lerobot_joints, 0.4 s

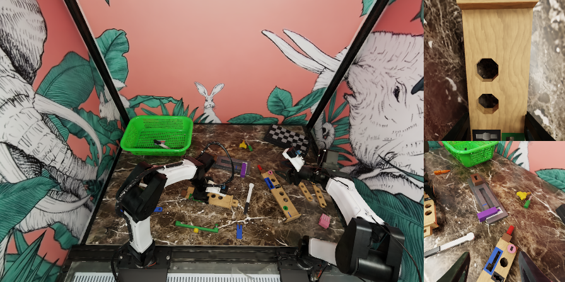R joints -13 72 46 -28 -50 -47, 316 -248 180, 55 65 -53, 77 -64 1, 55. L joints -35 106 65 -43 17 68, 247 66 36, -11 -30 -95, -97 25 4, 58. Camera -122 54 879, 64 0 -77, 1 -100 1
{"right_j1.pos": -13.0, "right_j2.pos": 71.5, "right_j3.pos": 45.6, "right_j4.pos": -28.0, "right_j5.pos": -50.0, "right_j6.pos": -46.9, "right_grip.pos": 59, "left_j1.pos": -35.0, "left_j2.pos": 106.2, "left_j3.pos": 65.0, "left_j4.pos": -43.3, "left_j5.pos": 17.3, "left_j6.pos": 68.0, "left_grip.pos": 62}

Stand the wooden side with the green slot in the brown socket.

{"right_j1.pos": -13.0, "right_j2.pos": 71.5, "right_j3.pos": 45.6, "right_j4.pos": -28.0, "right_j5.pos": -50.0, "right_j6.pos": -46.9, "right_grip.pos": 60, "left_j1.pos": -34.2, "left_j2.pos": 103.6, "left_j3.pos": 68.8, "left_j4.pos": -50.4, "left_j5.pos": 18.7, "left_j6.pos": 62.6, "left_grip.pos": 18}
